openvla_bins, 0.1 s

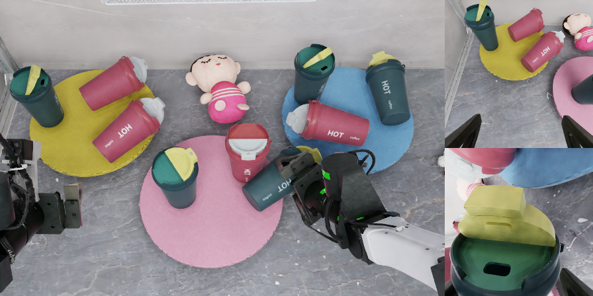R 137 63 873, -43 -27 86, 43 78 46, 93. L -285 69 713, 3 -34 94, 100 0 -3, 93. Camera 866, -2 -51 -86

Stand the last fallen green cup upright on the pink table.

128 128 128 128 128 128 255 128 128 128 128 128 128 255
